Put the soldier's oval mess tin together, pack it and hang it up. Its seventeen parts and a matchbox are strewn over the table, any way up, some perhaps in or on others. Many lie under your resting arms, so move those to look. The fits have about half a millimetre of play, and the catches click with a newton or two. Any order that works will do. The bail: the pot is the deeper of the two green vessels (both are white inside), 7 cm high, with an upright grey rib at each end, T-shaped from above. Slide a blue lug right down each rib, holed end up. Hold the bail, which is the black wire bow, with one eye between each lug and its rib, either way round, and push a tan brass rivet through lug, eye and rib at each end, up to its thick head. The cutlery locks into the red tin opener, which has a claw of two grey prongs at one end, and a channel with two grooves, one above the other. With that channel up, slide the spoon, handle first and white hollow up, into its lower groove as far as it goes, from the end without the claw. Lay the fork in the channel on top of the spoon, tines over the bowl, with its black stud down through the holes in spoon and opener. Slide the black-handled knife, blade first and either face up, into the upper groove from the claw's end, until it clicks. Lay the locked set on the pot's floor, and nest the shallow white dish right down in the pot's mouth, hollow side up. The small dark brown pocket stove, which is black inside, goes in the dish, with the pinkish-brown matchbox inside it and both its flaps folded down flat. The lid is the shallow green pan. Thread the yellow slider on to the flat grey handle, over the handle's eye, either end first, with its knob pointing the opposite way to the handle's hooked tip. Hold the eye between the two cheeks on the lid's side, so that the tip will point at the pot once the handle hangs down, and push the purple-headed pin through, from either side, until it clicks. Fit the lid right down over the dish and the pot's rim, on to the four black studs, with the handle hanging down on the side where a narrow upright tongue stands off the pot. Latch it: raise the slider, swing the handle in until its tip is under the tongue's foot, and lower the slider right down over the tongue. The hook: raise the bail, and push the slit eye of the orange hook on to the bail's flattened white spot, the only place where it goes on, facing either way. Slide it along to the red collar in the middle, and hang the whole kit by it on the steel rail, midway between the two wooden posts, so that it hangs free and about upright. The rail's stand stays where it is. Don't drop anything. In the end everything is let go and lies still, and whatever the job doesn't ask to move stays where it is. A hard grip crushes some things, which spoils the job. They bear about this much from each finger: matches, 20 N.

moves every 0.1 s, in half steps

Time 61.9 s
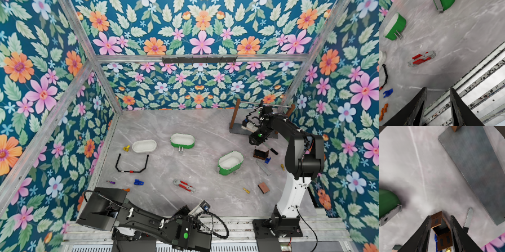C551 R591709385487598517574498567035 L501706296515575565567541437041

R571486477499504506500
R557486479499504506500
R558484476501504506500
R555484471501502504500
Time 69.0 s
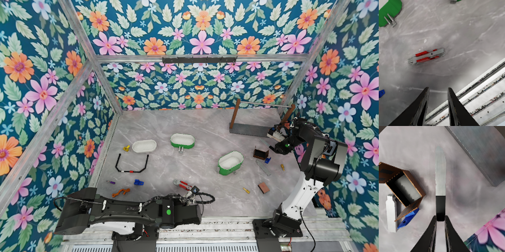C551 R623713373484597518580502559015 L493707305519584551574521437033

R465416473507494496490 L502506510474508487495
R457426465503494497490 L500510510472508486495
R442424456503492497490 L492510520469506483500
R456434463505494497490 L500506510476508485500
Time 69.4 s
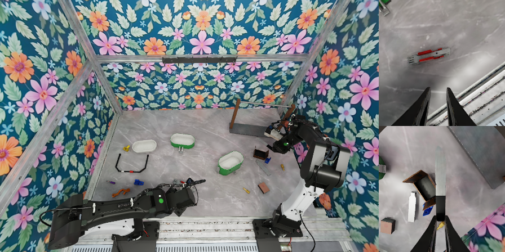C551 R615705369483597518577502563015 L490707309522589540577509437029

R453450458505496497490 L508504506476510483495
R448466453505494497490 L507504511473510482495
R434472446503492497490 L501502520470506478500
R451468464507494496490 L507500513477508479500
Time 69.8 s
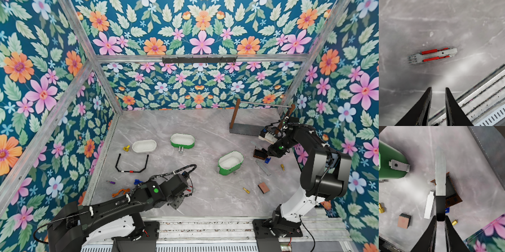C551 R605703362481597515574504567015 L487709313526592529579497439024

R453468468509496496490 L512498509479512478495
R450474462509496496490 L511496514476512477495
R440478452509494496490 L504496524474508475500
R452476468512494497490 L510492518480510478500
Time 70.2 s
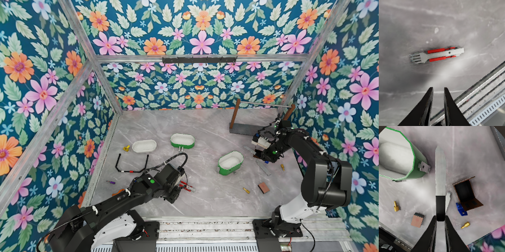C551 R595702354481597512570505571015 L483711316532593518580484442020

R454474472512496497490 L515486519480512476495
R452478470512496497490 L514482524480510474495
R439480461512494497490 L507484531475506473500
R452478470512496497490 L509484522480508478500
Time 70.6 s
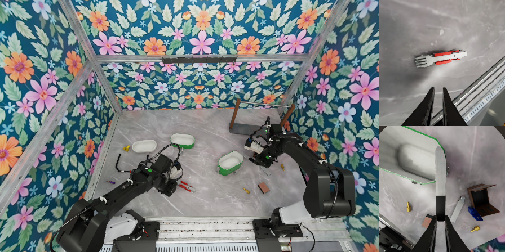C551 R585702348480597511565505575015 L481711320538592507579472445016

R455478474512498499490 L511484520480510476495
R452480472512500499490 L507484523480508474495
R439484461512496497490 L501486531475504473500
R452482472512498499490 L505486521480506476500
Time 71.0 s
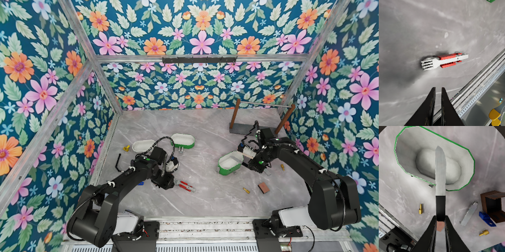C551 R575701341480597510561504579015 L479711324545589497577460450011

R455482476512500499490 L506486519480506476500
R451482474512500499490 L505484521480506474500
R438484465513498501490 L498486527473502473500
R451482476513500501490 L501488520480502476500
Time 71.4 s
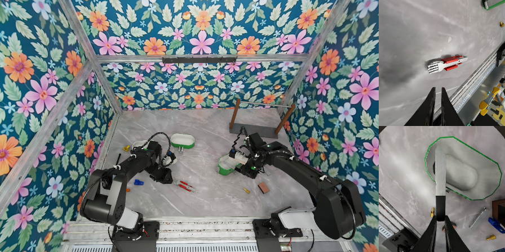C551 R565701335480598509556504582015 L477711329551585488574449456011

R454482478513502503490 L500486518478502476495
R449482477513502503490 L500486516476502475495
R435484468513498503490 L496486528471500474500
R452482478513500503490 L500488518478500476500
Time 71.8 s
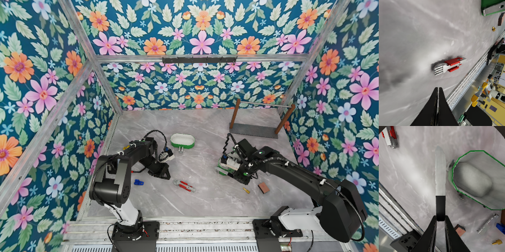C551 R555701328481598508552503585015 L475711333556580479571440462003

R453482482514502505490 L504494509480500478496
R446482482514502505490 L507498504481500480500
R432482473512498506490 L506506509479498480500
R445482484512500507490 L508504508484496483500
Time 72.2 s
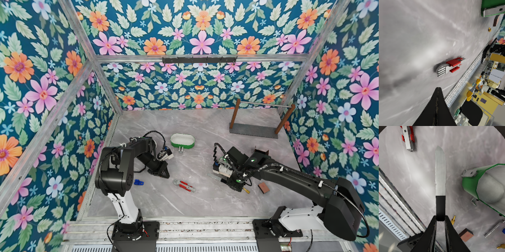C551 R546702321482598507547503588016 L474713335560575472567434467000

R444490490512502507490 L513506503490498484500
R437494492514502509490 L516506498495498487500
R422502483512498509490 L518512498495498487500
R437496494513500511490 L518512498495498489500
